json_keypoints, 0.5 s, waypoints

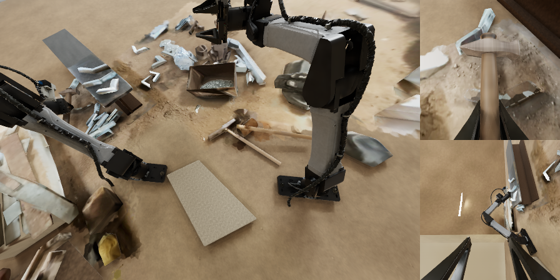R 417 101 318, -18 98 0, -2 0 -100, 63. L 271 768 33, 58 28 -77, 36 -93 -7, 26. Camera -88 -4 575, 40 9 -91, 11 -99 -6
{"right": {"points": [438.6, -16.7, 318.0, 418.2, 101.6, 359.4, 416.5, 101.3, 276.7]}, "left": {"points": [201.5, 734.4, 125.3, 278.9, 746.7, 31.6, 262.7, 789.2, 34.9]}}

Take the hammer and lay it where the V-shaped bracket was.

{"right": {"points": [438.6, -16.7, 318.1, 418.3, 101.6, 359.9, 416.4, 101.3, 276.2]}, "left": {"points": [199.9, 723.6, 112.0, 282.1, 717.1, 18.4, 258.5, 781.0, 18.1]}}
